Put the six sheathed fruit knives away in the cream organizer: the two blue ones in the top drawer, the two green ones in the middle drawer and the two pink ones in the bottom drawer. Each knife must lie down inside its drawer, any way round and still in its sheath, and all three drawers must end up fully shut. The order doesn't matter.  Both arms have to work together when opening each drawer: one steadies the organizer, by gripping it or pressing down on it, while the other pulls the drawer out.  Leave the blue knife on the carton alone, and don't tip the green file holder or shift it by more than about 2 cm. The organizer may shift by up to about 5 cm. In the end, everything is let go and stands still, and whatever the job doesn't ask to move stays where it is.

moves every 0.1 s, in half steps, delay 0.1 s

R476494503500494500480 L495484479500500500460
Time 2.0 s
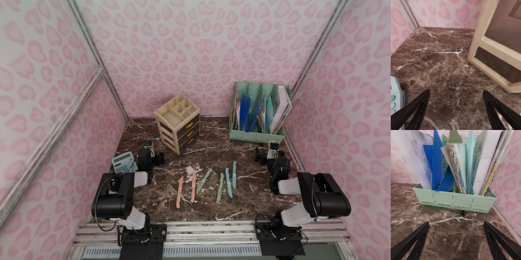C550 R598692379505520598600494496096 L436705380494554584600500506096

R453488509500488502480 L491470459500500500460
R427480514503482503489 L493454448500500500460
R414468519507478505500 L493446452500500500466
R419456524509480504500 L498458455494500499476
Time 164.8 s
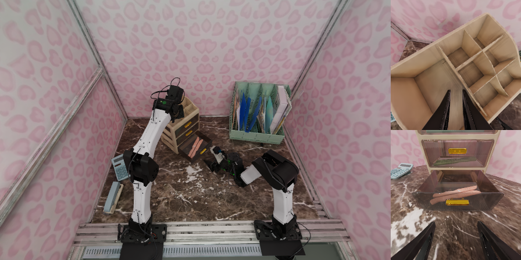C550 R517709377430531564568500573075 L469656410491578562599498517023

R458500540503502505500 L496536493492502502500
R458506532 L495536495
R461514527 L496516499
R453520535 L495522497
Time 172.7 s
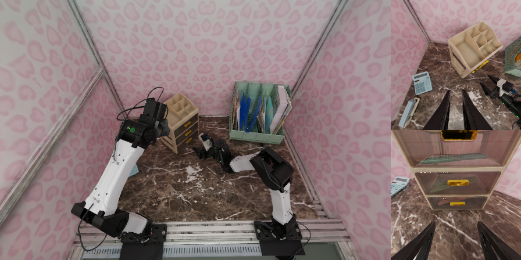C550 R502696390431529566569501572075 L458632368489568572599500516023

L503500503
L502504502
L502508502
L500508502
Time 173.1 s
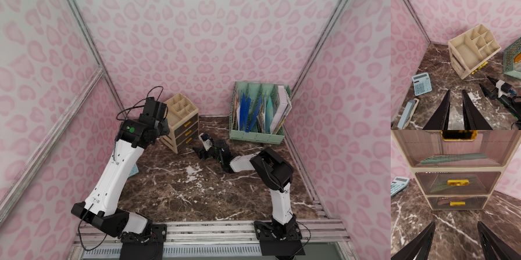C550 R502696390431529566569501572075 L458631369489567573599499516023

L500506500
L500504500
hold
hold
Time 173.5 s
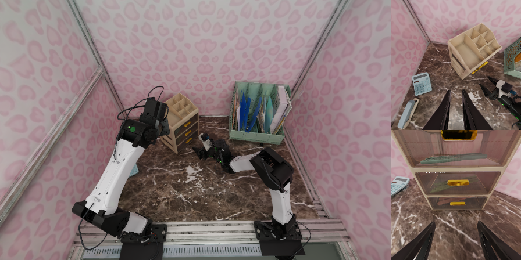C550 R502696390431529566569501572075 L458631369489568573599499516023

hold
hold
hold
hold
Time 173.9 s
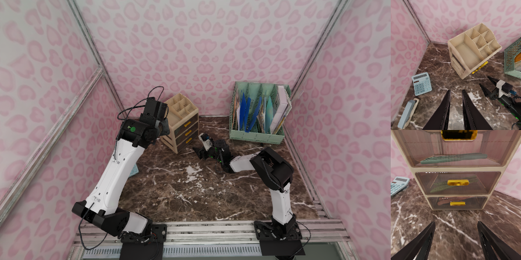C550 R502696390431529566569501572075 L458631369489568573599500516023

hold
hold
hold
hold
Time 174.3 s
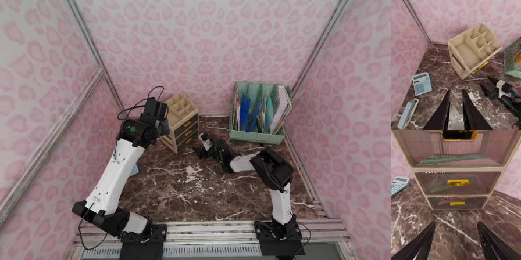C550 R502696390431529566569501572075 L458631369489568573599500516023

hold
hold
hold
hold
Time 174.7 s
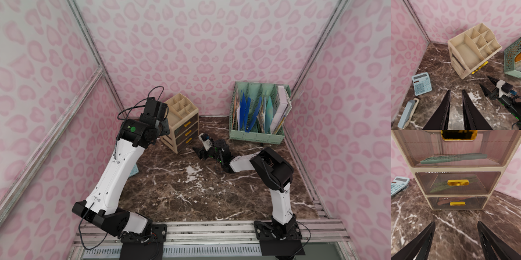C550 R502696390431529566569501572075 L458632369489568573599500516023

done
